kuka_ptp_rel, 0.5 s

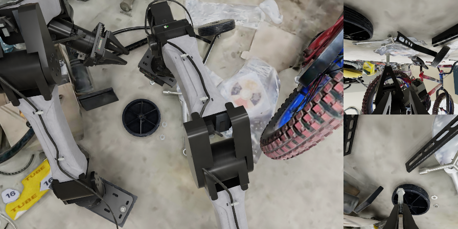R joints 44 142 122 -62 -13 46, 337 191 113, -8 24 -97, -4 -97 -24, 7. L joints 37 131 90 -77 53 -55, 341 288 145, 24 -81 -54, 96 29 -2, 27. Camera 90 17 851, 23 11 -97, 45 -89 0

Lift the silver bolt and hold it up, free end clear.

R: PTP_REL {A1 -1.03, A2 2.77, A3 4.79, A4 0.69, A5 -6.38, A6 0.09}
R: GRIP(0.0)
L: PTP_REL {A1 -0.25, A2 -0.17, A3 -0.23, A4 0.45, A5 -0.31, A6 -0.18}
L: GRIP(26.2)
